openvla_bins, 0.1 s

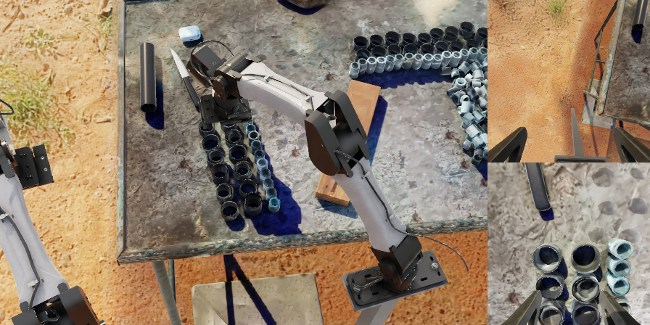R -48 -97 1443, -10 29 95, 97 -16 16, 62. L -405 25 1105, -14 9 99, 95 -26 16, 92. Camera 1255, 0 -52 -86

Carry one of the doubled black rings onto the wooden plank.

128 129 129 128 129 128 146 128 128 128 128 128 128 255
